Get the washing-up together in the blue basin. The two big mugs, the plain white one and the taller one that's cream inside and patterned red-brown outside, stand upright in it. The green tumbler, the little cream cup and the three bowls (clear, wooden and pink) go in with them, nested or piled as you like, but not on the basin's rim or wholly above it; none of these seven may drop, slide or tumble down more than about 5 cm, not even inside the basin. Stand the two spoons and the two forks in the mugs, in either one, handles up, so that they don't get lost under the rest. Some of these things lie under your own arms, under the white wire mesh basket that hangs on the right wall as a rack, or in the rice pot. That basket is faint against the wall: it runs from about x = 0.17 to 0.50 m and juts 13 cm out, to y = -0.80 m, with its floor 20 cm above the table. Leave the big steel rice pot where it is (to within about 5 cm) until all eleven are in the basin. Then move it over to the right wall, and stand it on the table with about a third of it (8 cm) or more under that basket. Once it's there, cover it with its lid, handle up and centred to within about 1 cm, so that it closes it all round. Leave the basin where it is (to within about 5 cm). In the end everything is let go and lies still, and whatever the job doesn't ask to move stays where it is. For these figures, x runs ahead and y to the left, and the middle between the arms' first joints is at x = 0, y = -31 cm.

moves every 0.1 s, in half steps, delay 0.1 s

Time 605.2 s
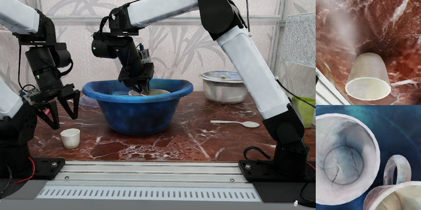C518 R492548431525582551595489472021 L440559390530595490527502596074

L500496502
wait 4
L507518503
L511532504502498500500
L513542505
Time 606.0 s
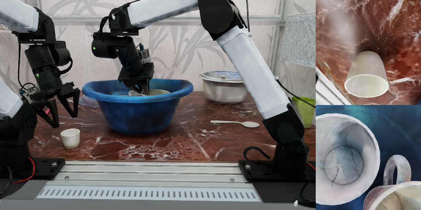C518 R492548431525582551595489472021 L441559390531595491528500596074

L511542502500494500500
L509536502500494500500
L506534501
L507532496
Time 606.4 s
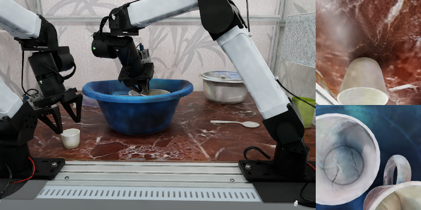C518 R492548431525582551595489472021 L442564390531595492528499596074

L507532494
L505530495496496501500
L505530495
L503528495
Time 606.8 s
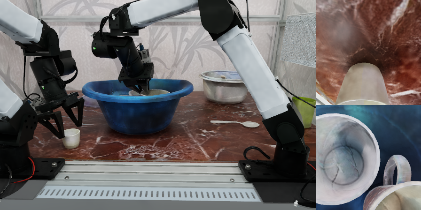C518 R492548431525582551595489472021 L443567390531595492528499596074

L503522493
L501518496
L501514494
L501514494
